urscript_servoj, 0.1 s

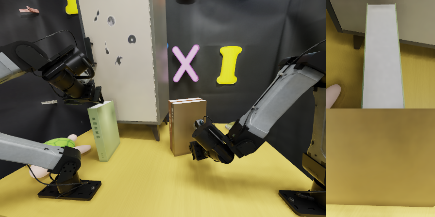R joints 82 98 37 16 54 35, 184 -71 74, 86 30 -41, 35 -93 5, 59. L joints -50 40 68 -81 -40 -41, 165 373 295, 79 7 -61, 9 -100 1, 84. Camera -307 12 384, 96 12 -26, 11 -99 -5
servoj([1.4282, 1.7051, 0.6522, 0.2746, 0.9456, 0.6133]) # right
rq_move(91) # right
servoj([-0.8712, 0.7039, 1.1939, -1.4189, -0.7067, -0.7197]) # left
rq_move(22) # left

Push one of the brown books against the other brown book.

servoj([1.4400, 1.6351, 0.6663, 0.2230, 0.9652, 0.6298]) # right
rq_move(90) # right
rq_move(21) # left
